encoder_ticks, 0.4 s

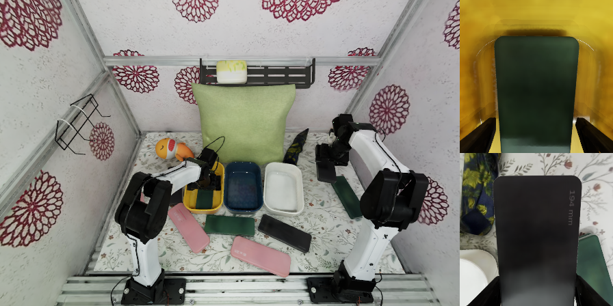R joints -7 116 105 -65 1 7, 445 -361 132, 24 -6 -97, -24 -97 0, 70. L joints -22 112 76 -38 -6 -21, 387 162 23, 26 0 -97, -2 -100 0, 86. Camera -57 58 793, 64 0 -77, -1 -100 0
1971,3372,3245,1307,2061,2129,70,1798,3326,2911,1619,1982,1808,86

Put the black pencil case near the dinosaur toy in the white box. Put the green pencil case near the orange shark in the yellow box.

1969,3377,3260,1293,2060,2127,58,1798,3254,3029,1416,1996,1773,86
